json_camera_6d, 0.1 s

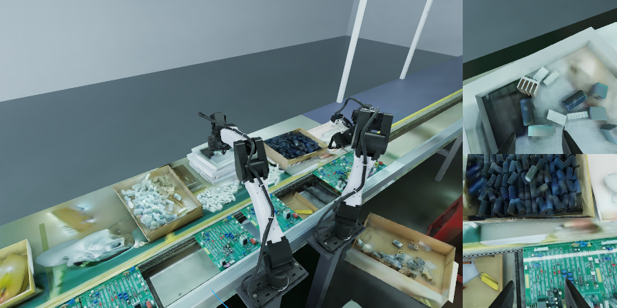R 469 -39 1241, -32 37 87, 88 -23 42, 47. L -66 -33 1290, -14 21 97, 98 -10 17, 44. Camera 824, 0 -83 -56
{"right": {"position": [0.469, -0.039, 1.241], "rotation": [-0.358, -0.899, 0.252, 0.876, -0.230, 0.423], "gripper": 0.047}, "left": {"position": [-0.066, -0.033, 1.290], "rotation": [-0.136, -0.972, 0.190, 0.980, -0.104, 0.168], "gripper": 0.044}}

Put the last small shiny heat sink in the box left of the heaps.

{"right": {"position": [0.392, -0.073, 1.259], "rotation": [-0.510, -0.858, 0.053, 0.703, -0.380, 0.602], "gripper": 0.047}, "left": {"position": [-0.066, -0.033, 1.290], "rotation": [-0.135, -0.972, 0.190, 0.980, -0.104, 0.168], "gripper": 0.044}}
